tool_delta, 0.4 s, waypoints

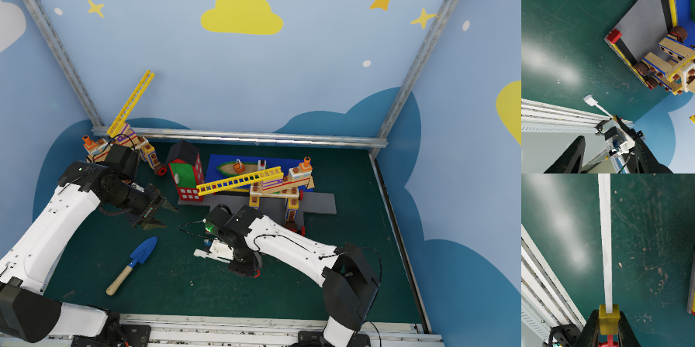R -12 783 288, 4 100 0, 28 -1 96, 15. L -226 665 378, 55 83 9, 58 -46 68, 46. Camera 901, 3 78 62, 100 -3 0

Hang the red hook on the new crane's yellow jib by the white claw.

R502501502502500498485 L495470525514486455499
